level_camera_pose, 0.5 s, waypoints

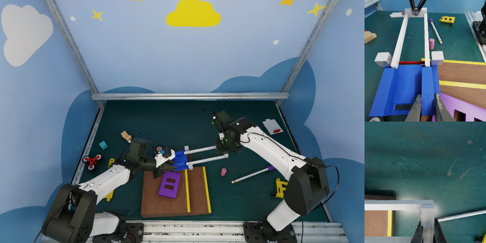R 183 740 433, 3 96 27, 98 -8 17, 15. L -45 764 367, 88 45 15, 17 0 -99, 15. Camera 892, -1 78 63, 100 1 0
R546685358503596527598492517015 L489691342588545515517500401015

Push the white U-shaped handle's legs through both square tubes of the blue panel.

R545685359502596527598493517000 L489691342588545515517500401000
